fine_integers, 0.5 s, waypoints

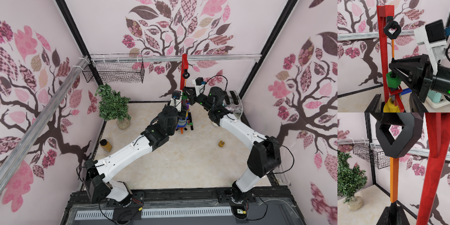R 465 -45 390, 71 70 3, 70 -71 -1, 7. L 348 -2 419, 94 -34 -3, -34 -94 -1, 35. Camera -127 63 894, 65 -1 -76, -3 -100 -1
46493,-4458,38991,-17322,-7082,-17815,715,34774,-166,41909,20727,-3743,20069,3452

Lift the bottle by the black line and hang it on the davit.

46609,-4426,41163,-16500,-7075,-18521,0,34777,-166,41908,20743,-3751,20066,3528
